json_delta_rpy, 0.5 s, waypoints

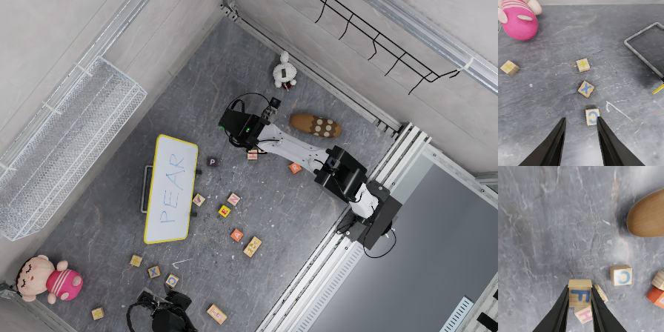R 408 -302 45, 3 -26 -97, -99 -14 1, 29. L 349 261 81, 66 0 -76, 0 -100 0, 45. Camera 321 -123 1210, 5 -6 -100, -80 -60 0

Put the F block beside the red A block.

{"right": {"position": {"x": -4.9, "y": 15.8, "z": 8.8}, "rotation": {"roll": 0.4, "pitch": 0.0, "yaw": 7.9}, "grip": 0.27}, "left": {"position": {"x": 0.0, "y": -0.3, "z": 0.1}, "grip": 0.47}}
